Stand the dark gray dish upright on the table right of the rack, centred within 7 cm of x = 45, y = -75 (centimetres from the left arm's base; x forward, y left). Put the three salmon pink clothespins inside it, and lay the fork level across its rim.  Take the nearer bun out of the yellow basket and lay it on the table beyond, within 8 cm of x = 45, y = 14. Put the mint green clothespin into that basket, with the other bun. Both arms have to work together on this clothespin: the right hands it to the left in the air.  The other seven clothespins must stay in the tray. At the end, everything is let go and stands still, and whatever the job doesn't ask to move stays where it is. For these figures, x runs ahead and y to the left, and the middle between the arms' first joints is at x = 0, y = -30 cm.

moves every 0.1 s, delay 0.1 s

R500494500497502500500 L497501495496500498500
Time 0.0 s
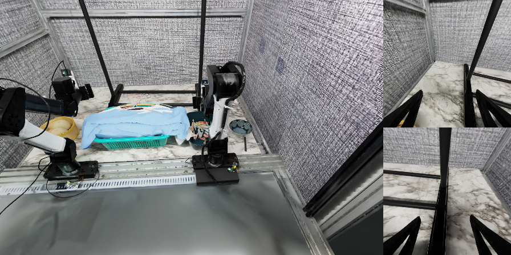C541 R519645475493544589599495510092 L358616456471516594595498530092

R501489499493504500500 L493502490491500497500
R502482498491505501500 L490502485488499495500
R504478497490507501500 L488498484487499494500
R508487490485509501492 L490502483485500493500
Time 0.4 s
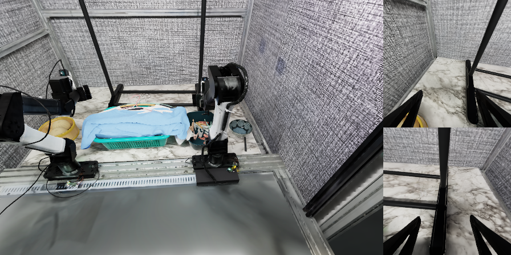C541 R519639475495548588600496508092 L355616452469525592595499532092

R510497483481510501492 L490507481482500492500
R514503476478511501488 L490510479480501491500
R517504471477512501493 L490511477479501490500
R521505467476513501489 L490512475477501489500
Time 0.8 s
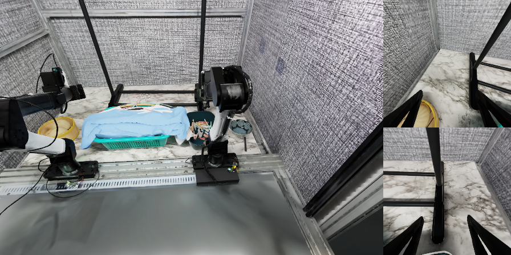C541 R522637471501562579600498500078 L350617446470542585594498534092

R525504464476514500492 L491513473476501489500
R529504460474515500481 L492515472475502489500
R530504458473515500485 L493519472473502489500
R529503456473516501484 L494522471473503489490
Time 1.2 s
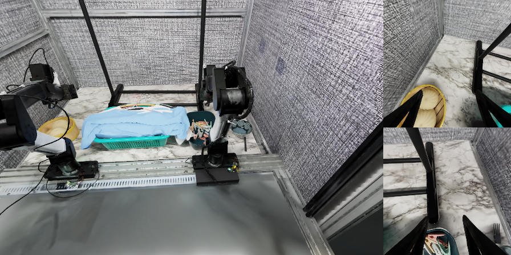C541 R530637460510580560599497487054 L345620438474566571592496538090

R528503454473515501492 L495521471473503489490
R528503453472515500488 L494520471474503490494
R527503453472515500492 L495519472475502490500
R526506454471515500488 L495520473475502490500
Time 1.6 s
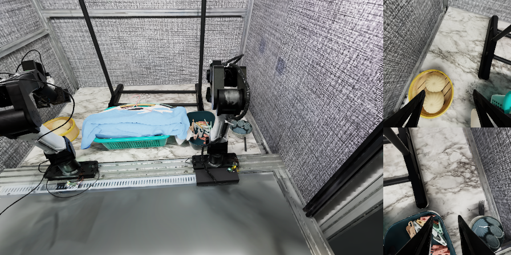C541 R537636451516590541597494475041 L341626431480582554592497539083

R525509454471515500493 L495521473475502489500
R523514455471514500500 L494521474475502489500
R521516458472514500500 L495521475476501490500
R514511468479510500500 L498513480483502493500
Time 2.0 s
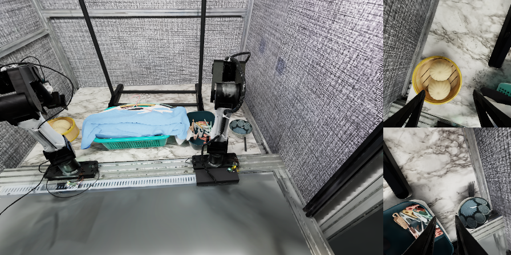C541 R544640439518597513593487464034 L338633425489594532591497540083

R512510474482509500500 L498511481485501494500
R510509478485508499500 L497509483486501495500
R511510481486508499500 L495509485486500495500
R510508483488507499500 L496508486487500496500
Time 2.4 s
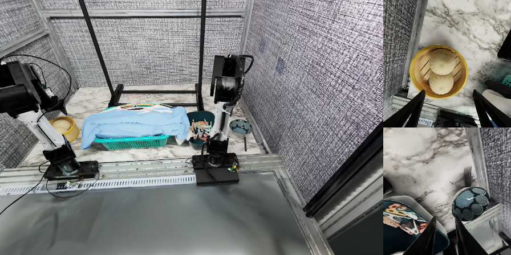C541 R547644434518598498590483460034 L338637421496598519592496540083

R507503487491505499500 L496506486489500496500
R505499490494503498500 L496504487490500497500
R503497493495502498500 L496504488490500497500
R503497494496502498500 L497504488490500497500
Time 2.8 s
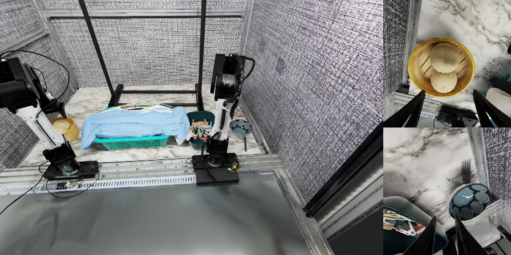C541 R548646432518598493589481458034 L336640419498599510591497541083

R503497494496501499500 L497504488490500497500
R503497494496501499500 L497504488491500497500
R502498495497501499500 L498501489493500497500
R502499496 L499499491495500498500
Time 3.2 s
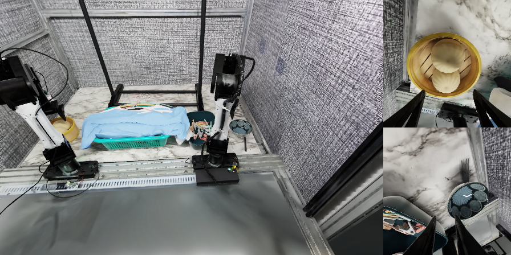C541 R548645431518598491588479458034 L335642417501600504591498541083

R501499497 L500497493496500498500
L500497494496500499500
L500497494496500499500
L500497494497500499500
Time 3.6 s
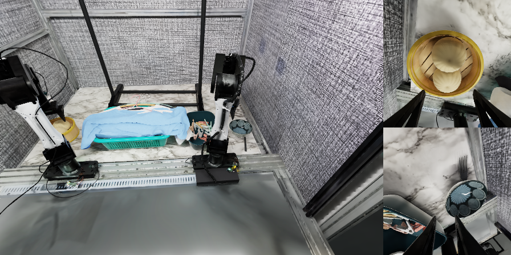C541 R549645430519598489588478457034 L335642417501600502591498541083

L501498495497500499500
L501499496
L501500497
hold
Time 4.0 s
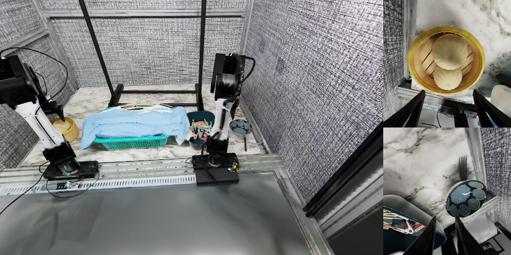C541 R549645430519598489588478457034 L335641416502600500591498541083

hold
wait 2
R503512499 L500510497501495500500
R506523498 L501520493501491500500
R506524497 L501520493501492500500
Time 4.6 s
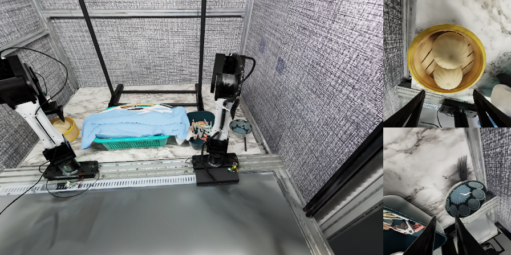C541 R550647430519598490587479456034 L335643415502600499591498542083

R504526496 L502522496501494500500
R504522499 L499520502503496502500
R504522499 L499522503503497502500
R504519499 L499520502502497501500
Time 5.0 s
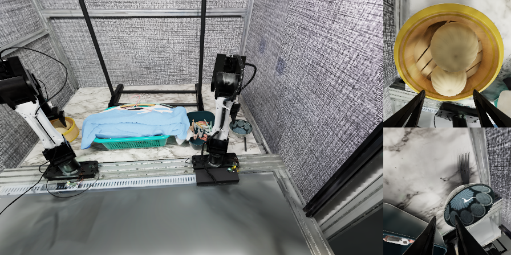C541 R551653429519598489587478455034 L336649413503600499589498545083

R502513500 L498518503502497501500
R500508500 L499516503502497501500
R499506499 L500515501501497500500
R499506497 L500514501
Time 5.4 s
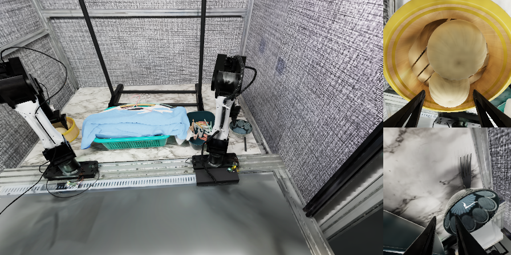C541 R552655430519598490587479455034 L336653413502600500589498545083

R498506496 L500514501
R498506495498498501500 L501515500
R499504496 L501513499
R499502499 L501509500
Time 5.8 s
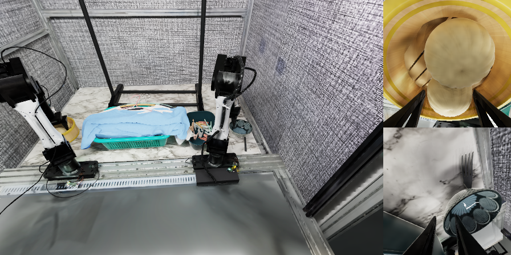C541 R552656429519598489587478456034 L336656413502600499589498546083

L501506500
L502505500
L502505499
L502505499
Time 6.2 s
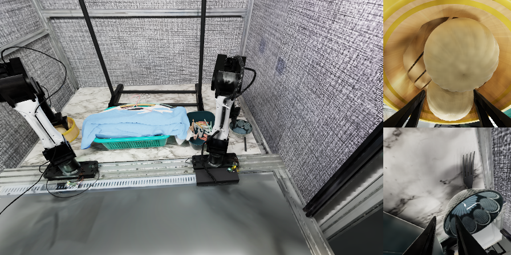C541 R552656429519598489588478457034 L335657414502600500589498546083

L502504499
L501503500
hold
hold
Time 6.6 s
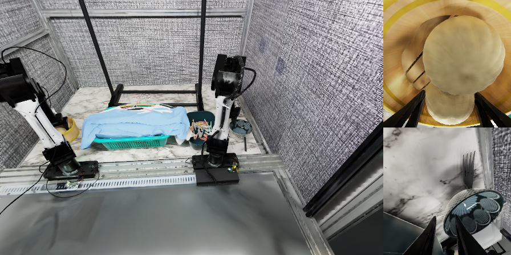C541 R552656429519598489588478457034 L336658414501600500588499548083

hold
hold
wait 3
R500500500500500500466 L501500499500501500461
R500500500500500500466 L501500499500501500461
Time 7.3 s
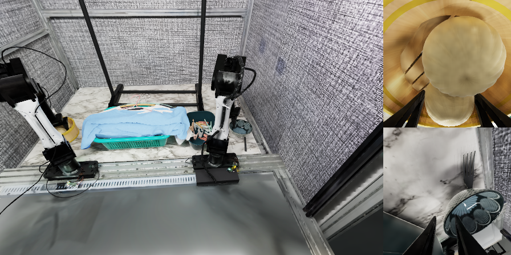C541 R552656429519598489588479457015 L336658413502600500588498548065

R500500500500499500485 L500499500500500500480
R499500500500500500495 L500499500500500500488
R499500499500500501495 L500499501500500500488
R499500499500500501495 L500499501500500500488
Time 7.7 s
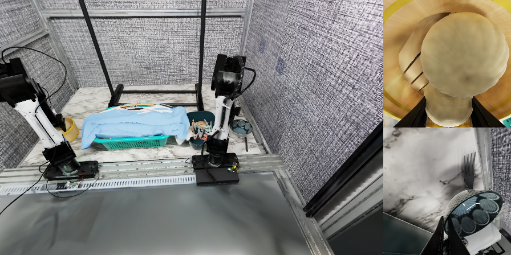C541 R552656429519597489588478457006 L336658413502600500588498548058

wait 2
R499492499 L500489501
R499483499 L500479501
R500473501 L499466503
R501464504 L498456505
R504458507503500497495 L499452505
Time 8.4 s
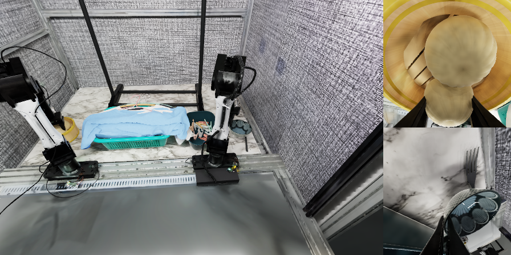C541 R551653429516598487588480458006 L335652414503600499588498548058

R505457506503500497495 L501454503
R504468502501500497495 L503468500
R503478500 L504481498
R503486498 L505490497
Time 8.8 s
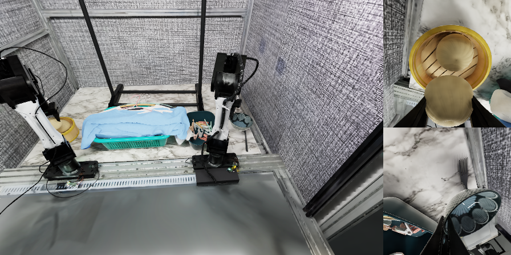C541 R551645430516598488588481458006 L335642414503600498588498548058

R504488499500500497495 L503491499
R505488502502500496495 L501492502
R505488503502500496495 L500492503503501502490
R505489504503500496495 L499494503503501502490
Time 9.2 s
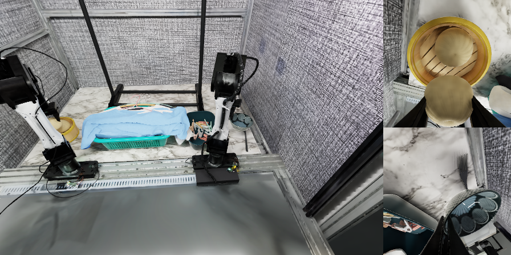C541 R551645430516598487589481458006 L335641414503600498588498548058

R505492502502500496495 L499496503
R504495501501500497495 L499499502
R503498500
hold
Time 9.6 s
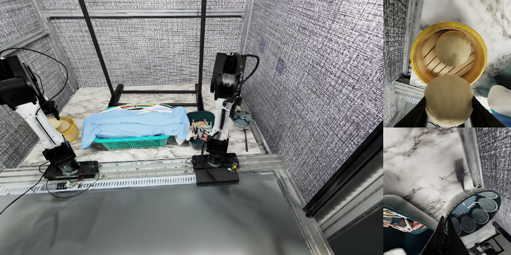C541 R552642430518598489588479457006 L335640414502600500588499548058

hold
hold
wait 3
R498501512500497500495 L499501516
R496502524500494500495 L498502530500503500490
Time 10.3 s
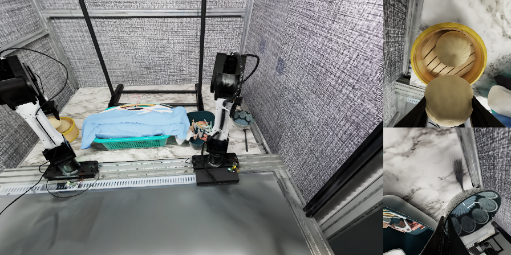C541 R552642431519598490588478457006 L335640415501600500588499548058

R494503533500492500495 L496503542499504500490
R492505535499490501495 L495506544498503499490
R493505532499490501495 L496506540498501499490
R493504534500490501495 L496506540499501499490
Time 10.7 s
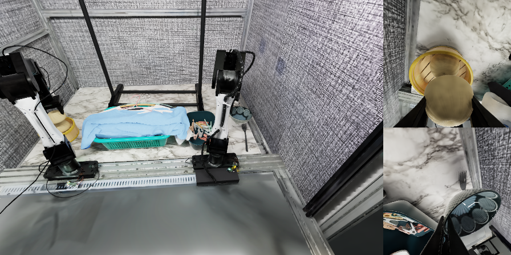C541 R550642442520598491591478464006 L333640432501600501591499541057

R492505535500489501495 L497505540498501499490
R492506535499488501495 L497506538498501499490
R491506536499487501495 L498507537497502498490
R491506538499487500495 L499508535496502498490
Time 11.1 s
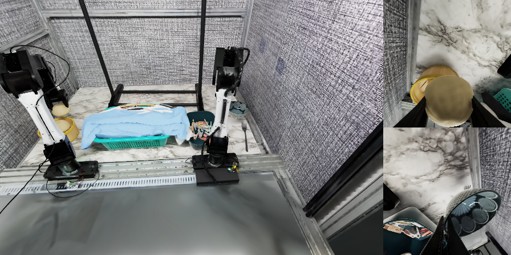C541 R549642453520598494594479472006 L332640445500600504593499537057

R491506533498488500495 L500508530495501498490
R491507534498487500495 L501511530495502498490
R491508534497486501495 L501513530495502498490
R492508528497488501495 L500514524495501498490
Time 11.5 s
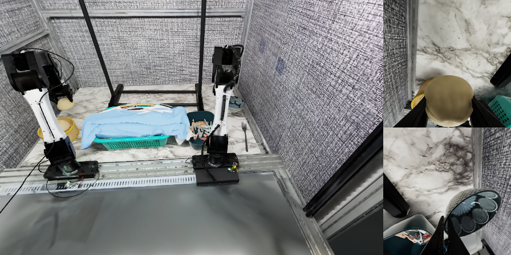C541 R547642465521598497596479482006 L331641458500600504594499533057

R492512529497488500495 L500523521495501498490
R491516528496488500495 L501531518494500498490
R492515522497490500495 L500530513494500498490
R493519519497492501495 L501533509495499498490
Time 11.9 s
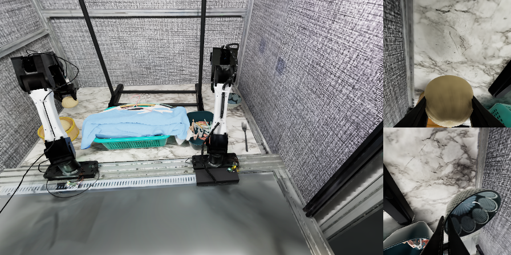C541 R545645475522598499597478491006 L330647467500600503595499531057

R495518514497493501495 L501532504496499498490
R495518516498494501495 L499531504497498499490
R495517513499494500495 L500531503497498499490
R494517510499495500495 L501532501497498499490
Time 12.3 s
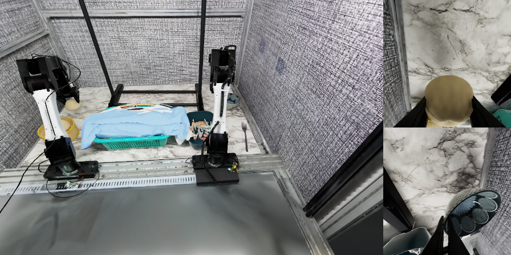C541 R544648479521598497597478494006 L330652468501600502595499531057

R495516509500496500495 L502530499496499499490
R496516509500497500495 L502528498496499499490
R497516508 L501527498497499499490
R497516508 L501526497496498499490
